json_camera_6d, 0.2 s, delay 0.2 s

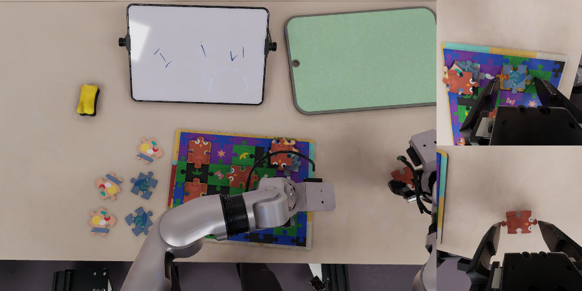R 376 67 818, -9 -3 100, 95 -30 8, 67. L 143 119 833, 30 22 93, 1 97 -24, 63. Camera 859, -1 -24 -97
{"right": {"position": [0.376, 0.067, 0.818], "rotation": [-0.293, -0.955, -0.051, 0.952, -0.297, 0.077], "gripper": 0.067}, "left": {"position": [0.143, 0.119, 0.833], "rotation": [0.955, -0.081, -0.285, 0.011, 0.971, -0.238], "gripper": 0.063}}

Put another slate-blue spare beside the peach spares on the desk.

{"right": {"position": [0.376, 0.067, 0.818], "rotation": [-0.294, -0.954, -0.052, 0.952, -0.297, 0.078], "gripper": 0.061}, "left": {"position": [0.142, 0.119, 0.834], "rotation": [0.955, -0.082, -0.283, 0.013, 0.971, -0.237], "gripper": 0.057}}
